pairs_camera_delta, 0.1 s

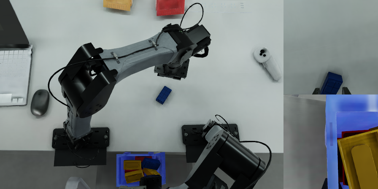R 3 320 790, -37 2 93, 1 -100 2, 7. L 96 -74 765, 3 20 98, 98 20 -7, 29. Camera 1105, 0 -29 -96

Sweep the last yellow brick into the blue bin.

R: grip=-7 | L: position x=-21 y=+12 z=+55 rotation rx=-0.5 ry=-5.4 rz=-10.8 grip=+1
